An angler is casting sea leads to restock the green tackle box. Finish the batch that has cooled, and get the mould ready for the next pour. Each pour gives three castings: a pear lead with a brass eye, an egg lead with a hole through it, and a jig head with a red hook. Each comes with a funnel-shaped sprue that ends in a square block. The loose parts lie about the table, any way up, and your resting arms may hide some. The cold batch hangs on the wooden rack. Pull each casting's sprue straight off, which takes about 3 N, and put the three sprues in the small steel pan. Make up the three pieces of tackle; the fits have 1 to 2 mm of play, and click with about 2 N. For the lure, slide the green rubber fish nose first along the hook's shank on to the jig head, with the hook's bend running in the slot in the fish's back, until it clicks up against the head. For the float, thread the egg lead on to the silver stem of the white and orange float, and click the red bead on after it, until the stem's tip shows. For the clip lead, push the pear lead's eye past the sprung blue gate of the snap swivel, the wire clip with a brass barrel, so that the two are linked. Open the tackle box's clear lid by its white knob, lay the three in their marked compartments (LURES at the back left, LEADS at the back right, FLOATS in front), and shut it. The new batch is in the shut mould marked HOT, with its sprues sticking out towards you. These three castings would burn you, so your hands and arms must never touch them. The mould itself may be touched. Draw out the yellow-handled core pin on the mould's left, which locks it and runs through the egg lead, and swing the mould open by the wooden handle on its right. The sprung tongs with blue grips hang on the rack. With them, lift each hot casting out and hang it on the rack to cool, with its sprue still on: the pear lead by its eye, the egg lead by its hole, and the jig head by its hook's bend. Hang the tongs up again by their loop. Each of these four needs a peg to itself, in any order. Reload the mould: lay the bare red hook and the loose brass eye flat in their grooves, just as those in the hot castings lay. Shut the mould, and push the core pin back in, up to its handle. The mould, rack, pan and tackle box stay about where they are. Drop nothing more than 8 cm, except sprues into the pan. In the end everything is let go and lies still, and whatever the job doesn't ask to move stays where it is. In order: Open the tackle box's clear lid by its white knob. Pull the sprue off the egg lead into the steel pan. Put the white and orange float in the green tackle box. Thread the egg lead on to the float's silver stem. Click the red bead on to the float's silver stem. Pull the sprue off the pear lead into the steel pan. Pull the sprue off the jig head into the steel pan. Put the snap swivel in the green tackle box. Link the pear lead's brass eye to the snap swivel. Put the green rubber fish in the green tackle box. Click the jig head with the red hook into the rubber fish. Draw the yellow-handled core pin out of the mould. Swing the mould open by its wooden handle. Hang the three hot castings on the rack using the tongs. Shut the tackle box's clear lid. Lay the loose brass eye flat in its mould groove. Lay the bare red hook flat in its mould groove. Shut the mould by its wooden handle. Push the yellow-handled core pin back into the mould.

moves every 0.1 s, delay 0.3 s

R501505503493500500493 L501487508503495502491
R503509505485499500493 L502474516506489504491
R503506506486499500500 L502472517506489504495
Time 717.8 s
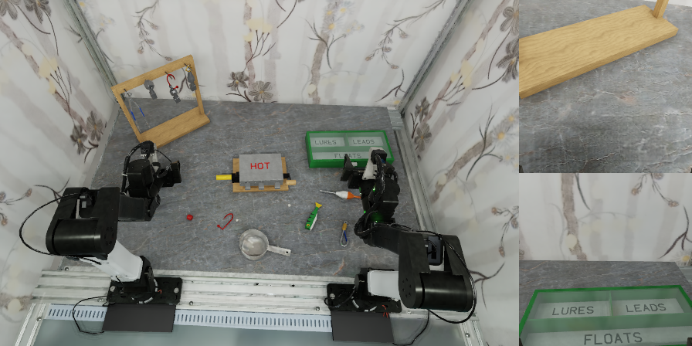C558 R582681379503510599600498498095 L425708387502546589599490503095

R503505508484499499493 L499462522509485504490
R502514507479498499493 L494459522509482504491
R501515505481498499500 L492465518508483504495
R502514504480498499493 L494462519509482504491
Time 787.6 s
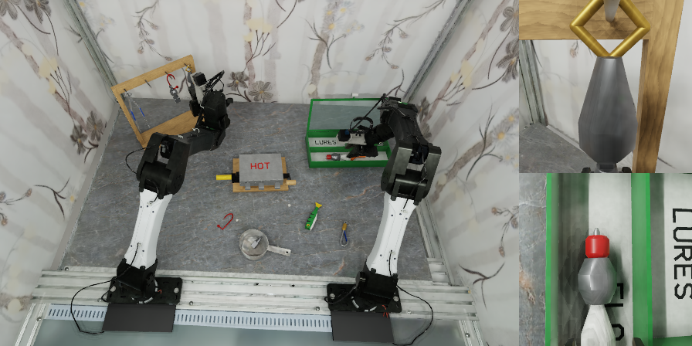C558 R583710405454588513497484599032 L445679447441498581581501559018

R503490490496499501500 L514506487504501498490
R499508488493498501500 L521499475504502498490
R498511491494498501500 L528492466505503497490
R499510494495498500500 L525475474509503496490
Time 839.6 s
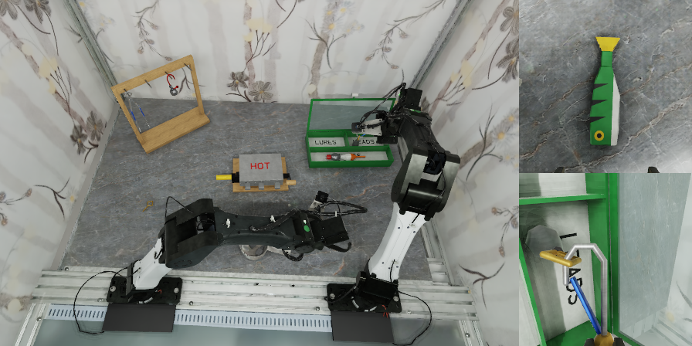C558 R605699419495583556500444583011 L543710334524582552591500459047

R495512496497500501490
R496511496497500501490
R497509497
R499506498
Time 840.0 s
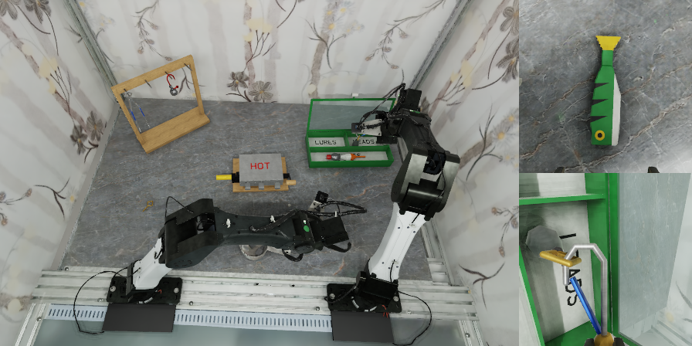C558 R605700419495582556499443582011 L543711334524582552591500459047

R500505499
R500504499
R500503499
R500502499
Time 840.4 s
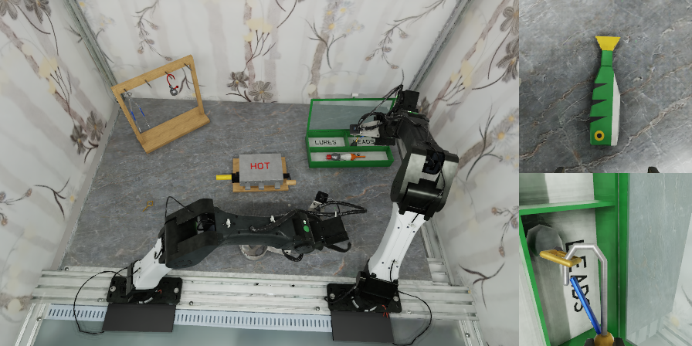C558 R604702419495583555500445583011 L543711334524582552591500459047

hold
hold
hold
R509502502 L501510507499502500500
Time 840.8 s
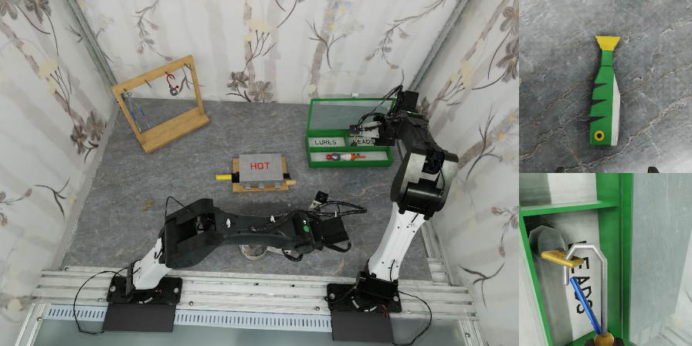C558 R604702419495584555500445584011 L543711334524582552591500459047

R516503503 L502519512
R518502504 L502522514
R522497506 L503523515499502500500
R522497506 L505519512
R519498505 L507515510499503499500
R511496503 L506510507499502499500
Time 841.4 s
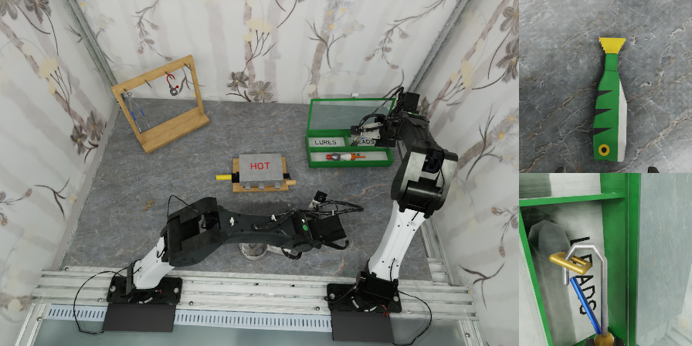C558 R607705419495584554501446584011 L543715337524582552591501458047

R508494502501497501490 L505509506
R507492503501497501490 L505507505
R508492504502497501490 L505508505
R510493504501497501490 L505508506
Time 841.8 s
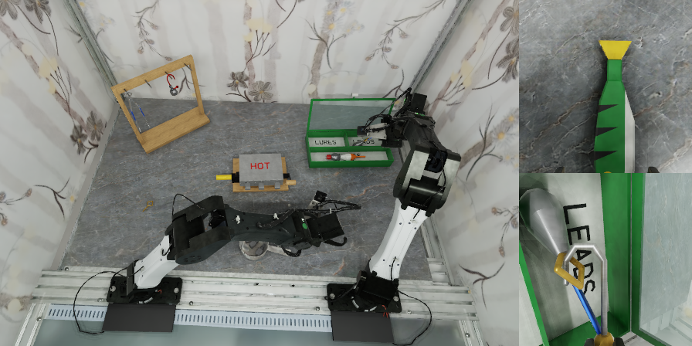C558 R613706420497584554502446584011 L544720339524582552590501457047

R510494503501497501490 L505507507
R508493504501497501490 L506505507
R505493503502497501490 L506502506
R503492502502497501490 L506500504
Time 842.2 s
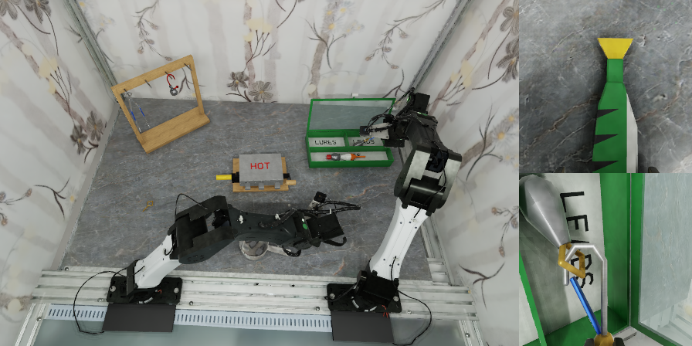C558 R615707421496584554501446584011 L544722340524582552590502456047

R501491502502497501490 L506499503
R501491502502498501490 L506499503
R502491502502498501490 L505499503
R502491502502498501490 L503499502
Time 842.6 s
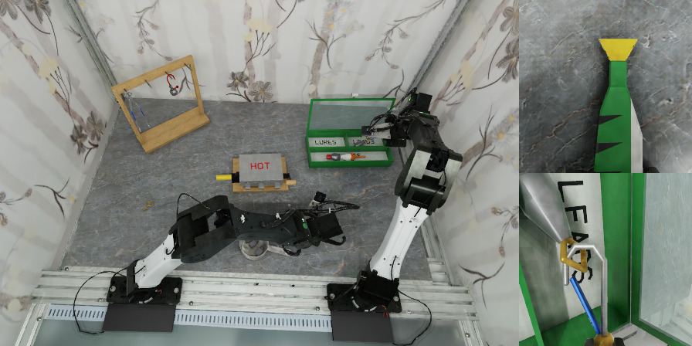C558 R616707421496585553501447585011 L544723341523582552590502456047

R502491502
R501494501
R500497500
hold
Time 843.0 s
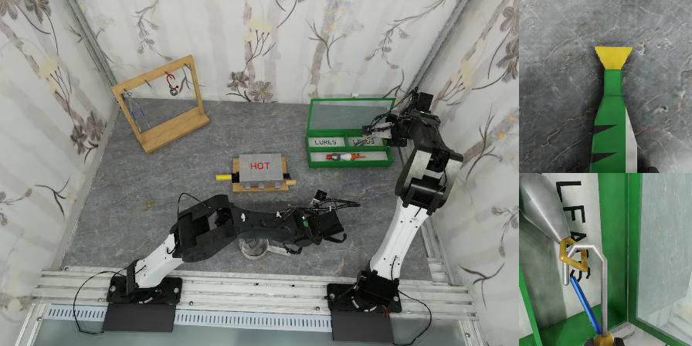C558 R617706421495584554501446584011 L545723341525582551590500456047

hold
hold
hold
R500505502500497504490 L500500500500500500460
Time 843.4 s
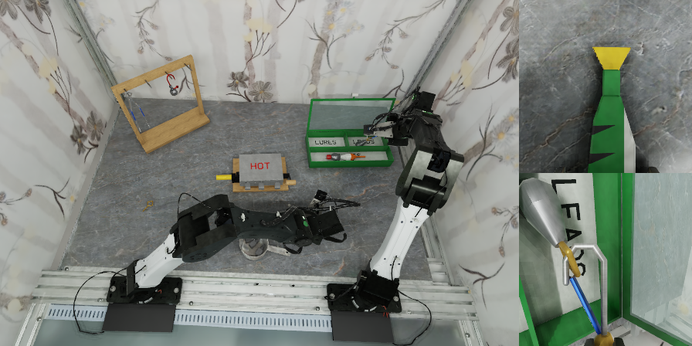C558 R617705421494584555500445584011 L546723341525582551590500456047

R501511504500494508490 L500500500500500500460
R501512504500495508490 L500500500500500500473
R500517501498494509490 L500500500500500500476
R495518499498493509490 L500500500500500500476
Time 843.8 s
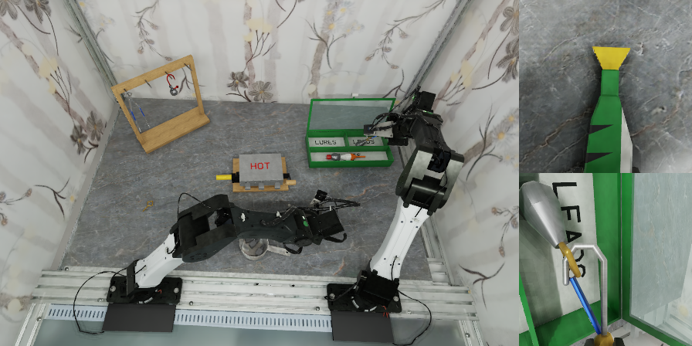C558 R617705422492583555500445583011 L546723341525582551590500456026

R493515500499493509490 L500500500500500500476
R492513499498494507490
R493512498498495507490
R493512498499496507490
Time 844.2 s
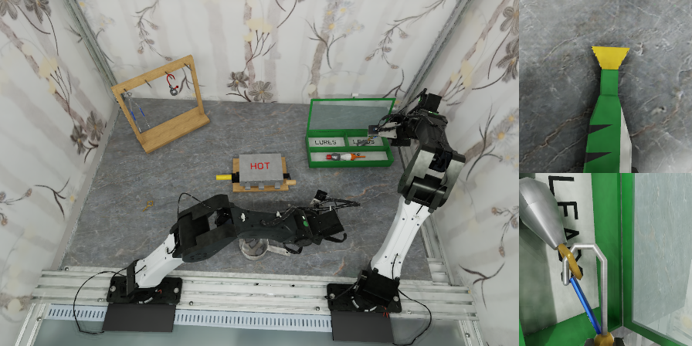C558 R618708423483582555500444583011 L546723341525582551590500456025

R493513497499496507490
R493516497498496507490
R493516498498496507490
R494513498498497505514
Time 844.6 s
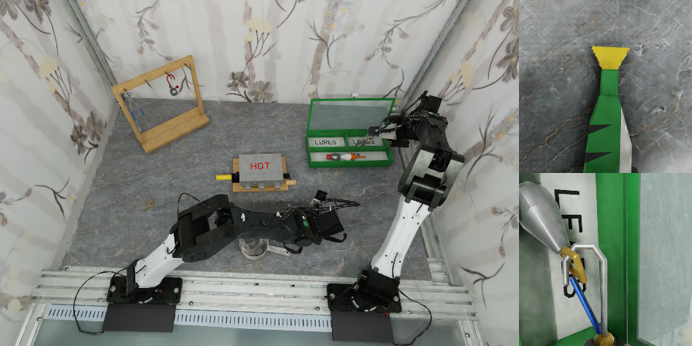C558 R617710424476580554499444583011 L546723341525582551590500456025

R495508497498498503509
R496505497498499502506
R497505498
R498505498
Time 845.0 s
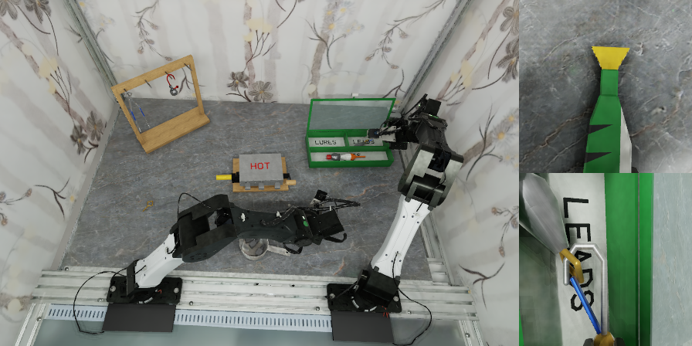C558 R616713424471579553500444583017 L546723341525582551590500456025

R498506498
R498506498
R499505498
R499502499
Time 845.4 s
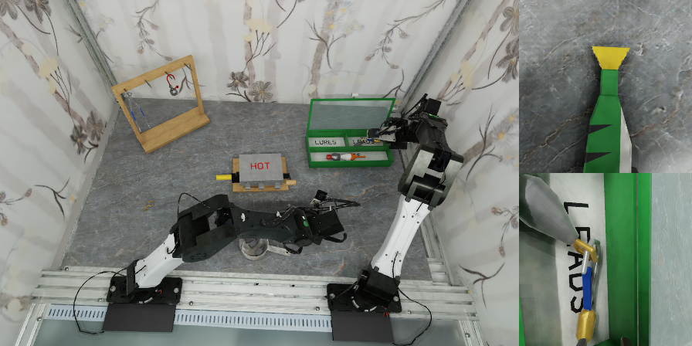C558 R616713424470579553500444583020 L546723341525582551590500456025

hold
hold
hold
R503486495
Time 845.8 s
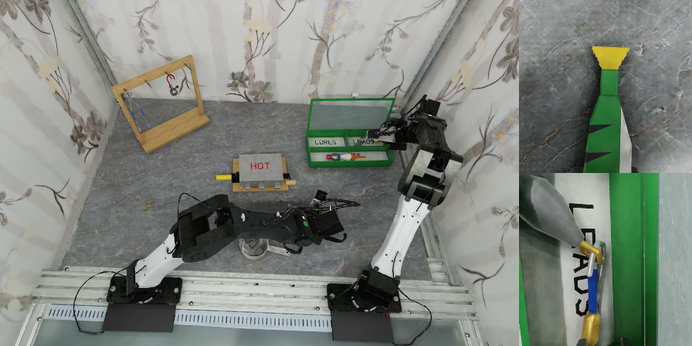C558 R615714423469580552500445584020 L546723341525582551590500456025

R506472491
R508457488
R511443487
R508448490504499499500
R503457494504499499500
R498469497504499499500
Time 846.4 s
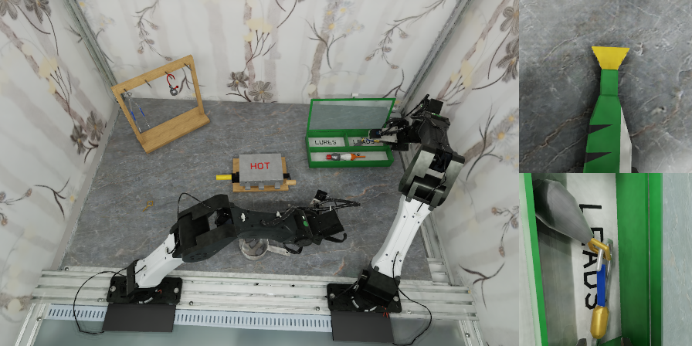C558 R616712421468581549501448586020 L546723341525582551590500456025

R498477498503499499500
R499479499503499498500
R499478499504499498500
R500479501504500498500
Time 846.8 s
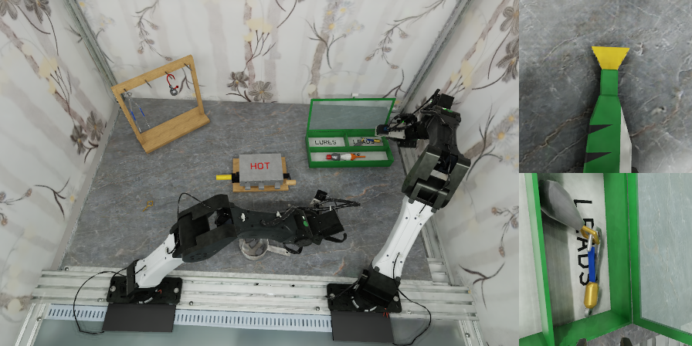C558 R618705419468581550502448585020 L546723341525582551590500456025

R501482501504500498500
R500492501
hold
R500507500
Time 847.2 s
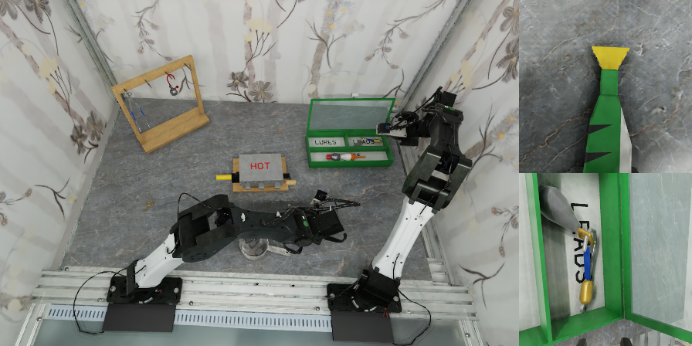C558 R618700419469580551500446584020 L546723341525582551590500456025

R500507500
R500507500
R500506500
R500505500
R500504500
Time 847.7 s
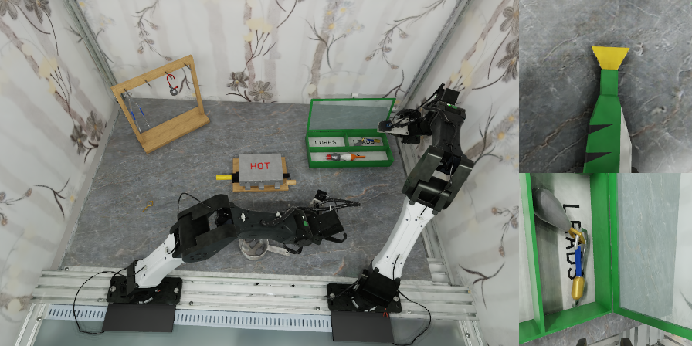C558 R618698419469579553500445583020 L546723341525582551590500456025

R500504500
R500503500
R500503500
R500503500
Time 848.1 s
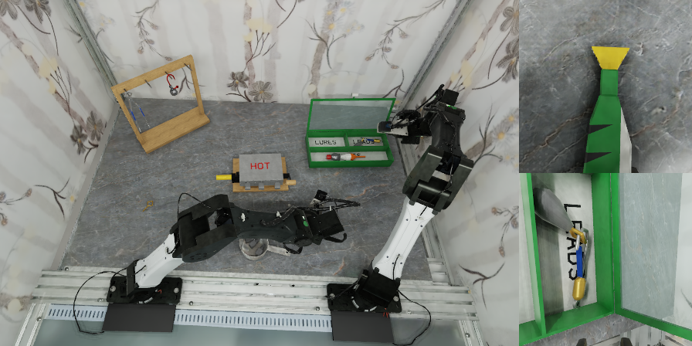C558 R618699419469579553500445583020 L546723341525582551590500456025

R489498491497501501500 L499486500
R478493483494503502500 L499473500501501500490
R478490483495503502500 L499473500
R475474483496504501500 L496469500505505502490
R475468480496505500500 L493464500509508503490
R482475483496505500500 L494465501509507501490
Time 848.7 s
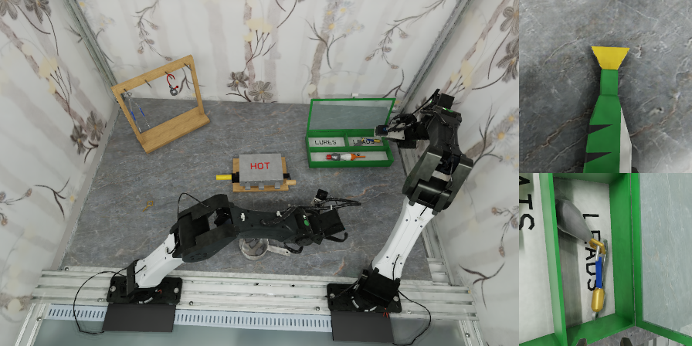C558 R615702415467581548502449586019 L546722341524582551590501456025

R479478479494506501504 L491465503513510503490
R477481475493507501500 L489469505517513504490
R482486477493506501500 L490475504515510504490
R478481477493506501500 L492472505517512503490
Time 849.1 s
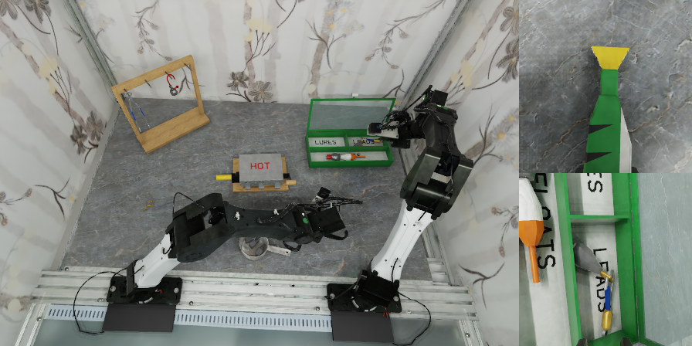C558 R607696411466582547504452587020 L545717342525581553587505450025

R477478476493507501500 L495467506519513502490
R482484478493506501500 L496469504516511501490
R478482475493506501500 L497466506517512501490
R477481473493507501500 L496465507519513502490
